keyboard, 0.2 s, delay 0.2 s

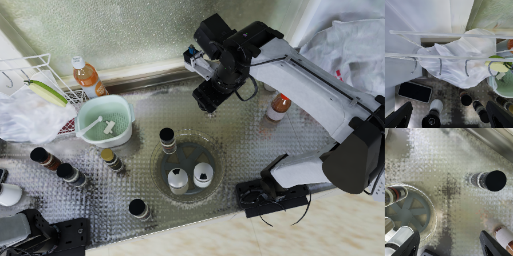R 53 567 365, -18 97 18, 71 0 71, 76. L -488 443 291, -11 89 44, 98 1 21, 95. Camera 742, 0 90 44, 100 0 0

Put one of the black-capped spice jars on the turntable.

R> d3 f19 w20 k1 e3 x3
